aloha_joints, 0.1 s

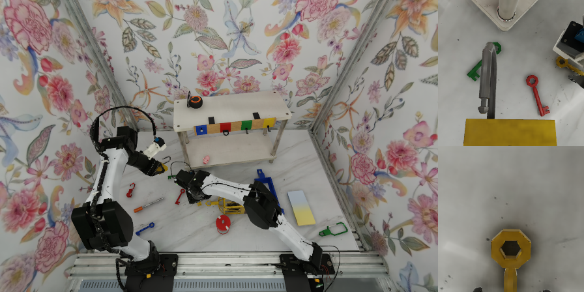R joints 61 141 120 -58 9 38, 280 138 17, 23 9 -97, 36 -93 0, 38. L joints 10 91 87 -74 24 44, 327 298 206, 27 -36 -89, -61 -78 13, 54. Camera -110 31 878, 64 1 -77, 0 -100 -1
[0.182, 1.590, 1.525, -1.295, 0.423, 0.773, 0.59, 1.057, 2.460, 2.103, -1.010, 0.158, 0.668, 0.41]

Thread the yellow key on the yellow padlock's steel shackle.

[0.182, 1.590, 1.525, -1.295, 0.423, 0.773, 0.15, 1.057, 2.460, 2.102, -1.009, 0.160, 0.665, 0.40]
